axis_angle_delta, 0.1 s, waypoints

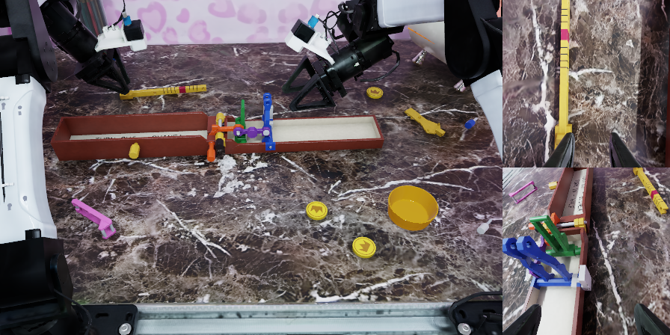R 434 -26 61, -19 85 -48, 97 9 -23, 78. L 493 314 55, 6 -50 -86, -99 -12 0, 32. Camera -219 45 540, 70 1 -72, 0 -100 -2

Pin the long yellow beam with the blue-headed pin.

right position: 0.0 0.0 0.0; rotation: -0.57 0.36 -0.74 0.4; gripper: 7.9
left position: 1.7 -0.3 0.7; rotation: 0.25 -0.97 -0.02 5.9; gripper: 2.2
